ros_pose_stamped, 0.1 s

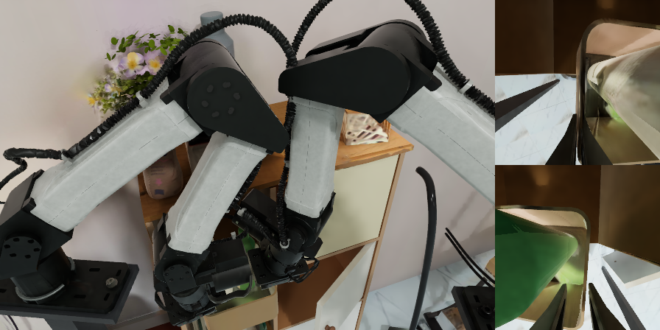R 181 40 -193, 23 26 -94, 45 -88 -14, 29. L 118 164 -205, 33 7 -94, 47 -88 10, 5. Camera -239 -7 410, 79 13 -60, 12 -99 -6
right_pose: {position: {x: 0.1810, y: 0.0402, z: -0.1928}, orientation: {x: -0.959, y: -0.218, z: -0.146, w: 0.105}}
right_gripper: {position: 0.0294}
left_pose: {position: {x: 0.1177, y: 0.1644, z: -0.2050}, orientation: {x: 0.953, y: 0.250, z: 0.170, w: 0.007}}
left_gripper: {position: 0.0048}

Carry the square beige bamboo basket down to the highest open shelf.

right_pose: {position: {x: 0.1526, y: 0.0094, z: -0.1551}, orientation: {x: -0.936, y: -0.275, z: -0.194, w: 0.106}}
right_gripper: {position: 0.0303}
left_pose: {position: {x: 0.1164, y: 0.1677, z: -0.2054}, orientation: {x: 0.951, y: 0.262, z: 0.166, w: 0.000}}
left_gripper: {position: 0.0015}
